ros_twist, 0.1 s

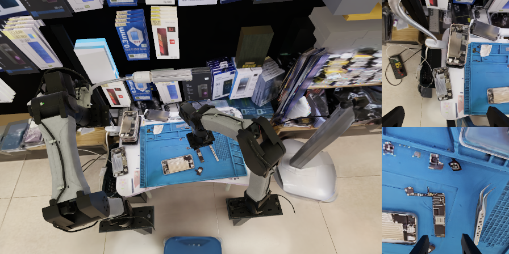R 263 -65 61, 5 0 -100, 26 -96 1, 38. L 277 296 303, 44 -1 -90, 2 -100 3, 92. Camera -151 -7 920, 51 -3 -86, -9 -100 -2

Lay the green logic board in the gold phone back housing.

right_twist: {linear: {x: 0.000, y: -0.002, z: -0.032}, angular: {x: -0.03, y: 0.05, z: 0.01}}
right_gripper: {position: 0.037}
left_twist: {linear: {x: 0.000, y: 0.000, z: 0.000}, angular: {x: 0.00, y: 0.00, z: 0.00}}
left_gripper: {position: 0.092}
